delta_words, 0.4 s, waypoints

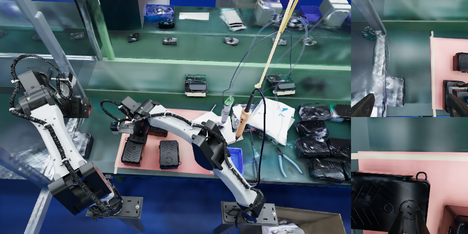R -163 822 429, -32 95 1, 5 1 100, 15. L -351 624 459, 4 80 60, 100 -1 -5, 94. Camera 891, 1 83 56, 100 -1 0

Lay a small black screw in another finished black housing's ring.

R right 2 up 46 tipaway 3 tipleft 4 close 3 L right 0
